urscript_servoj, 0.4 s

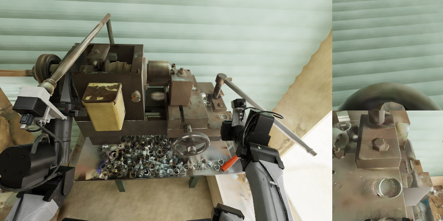R joints -21 50 45 -24 -12 -11, 304 -307 247, 87 -11 -49, -9 -99 5, 29. L joints -11 42 35 50 -3 9, 253 192 499, 73 -10 68, -4 -99 -10, 23. Camera -80 -4 716, 70 -10 -71, -9 -99 5
servoj([-0.3747, 0.8810, 0.7803, -0.4147, -0.2053, -0.1950]) # right
rq_move(175) # right
servoj([-0.1872, 0.7342, 0.6094, 0.8809, -0.0451, 0.1582]) # left
rq_move(192) # left

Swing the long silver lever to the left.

servoj([-0.4034, 0.8015, 0.8513, -0.5581, -0.2214, -0.1960]) # right
rq_move(195) # right
servoj([0.2059, 0.7521, 0.6604, 0.8943, 0.2386, -0.4178]) # left
rq_move(194) # left
